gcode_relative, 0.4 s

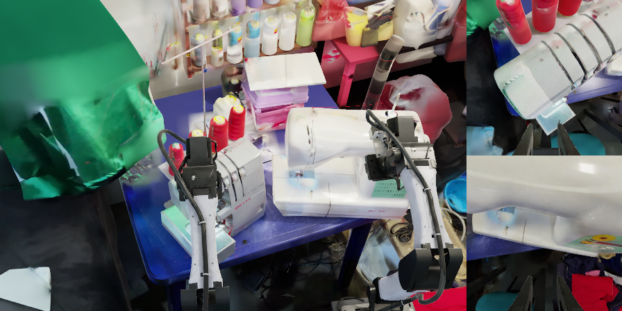R 289 -240 293, 52 5 -85, 6 -100 -2, 23. L 256 225 320, 52 1 -85, -3 -100 -3, 23. Camera -479 225 1338, 63 -7 -77, -11 -99 0

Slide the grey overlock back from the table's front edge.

T1 G91 G1 X8.9 Y41.1 Z-21.4 A0.2 B-6.8 C2.6 S0.0
T2 G91 G1 X-18.8 Y-34.2 Z-15.6 A1.0 B-5.9 C3.0 S0.0
